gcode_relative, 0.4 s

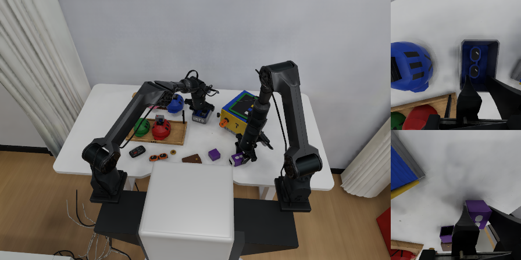R 230 -177 23, -8 15 -99, -91 -41 1, 42. L 478 11 45, 25 -9 -96, -33 -94 0, 38. Camera -478 -11 983, 67 3 -74, 5 -100 0

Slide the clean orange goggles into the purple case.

T1 G91 G1 X0.0 Y0.0 Z0.0 A0.0 B0.0 C0.0 S0.0
T2 G91 G1 X-10.3 Y7.6 Z66.2 A0.9 B-5.4 C-5.6 S38.5
